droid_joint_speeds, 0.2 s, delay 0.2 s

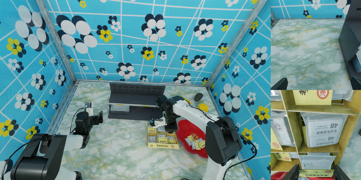R joints 28 110 84 -69 10 -62, 308 -175 67, -2 -20 -98, 100 0 -2, 50. L joints -1 89 22 43 -2 -2, 388 304 82, 92 2 -40, 3 -100 1, 93. Camera -51 45 797, 67 0 -74, 3 -100 3

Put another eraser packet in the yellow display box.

[0.00, 0.00, 0.00, 0.01, 0.00, -0.01, 0.40, 0.00, 0.00, 0.00, 0.00, 0.00, 0.00, 0.00]
